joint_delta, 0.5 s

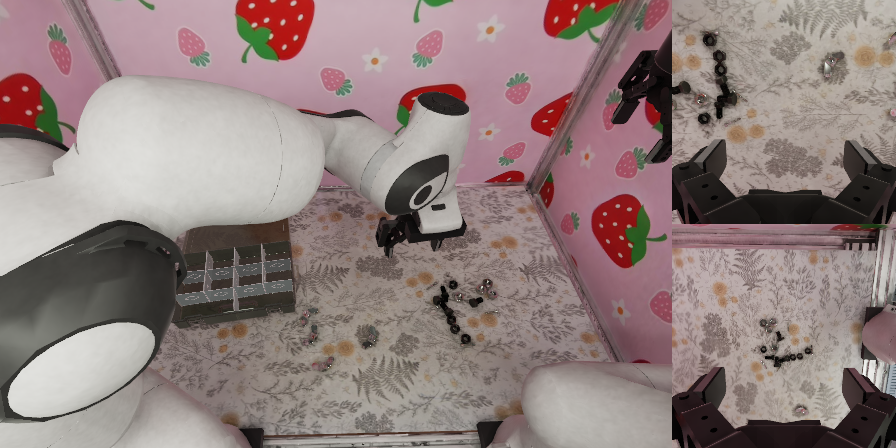R joints -4 -39 -6 -122 -4 84 35, 321 -384 519, 0 0 -100, -100 -1 0, 85. L joints -31 -4 -20 -129 -2 126 78, 322 -93 258, 0 0 -100, -13 99 0, 85. Camera -114 53 866, 64 0 -77, -2 -100 -2

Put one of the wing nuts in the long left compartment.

R499502500502499498499500 L499485500481495503534460
